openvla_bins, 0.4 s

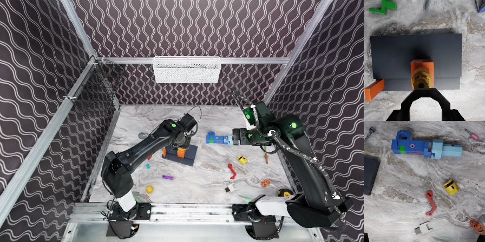R 271 78 650, 1 23 97, 100 0 -1, 93. L -3 118 801, 10 32 94, 96 21 -17, 42. Camera 890, 0 -62 -79

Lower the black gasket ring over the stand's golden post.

128 128 128 128 128 128 255 127 128 137 128 128 128 0
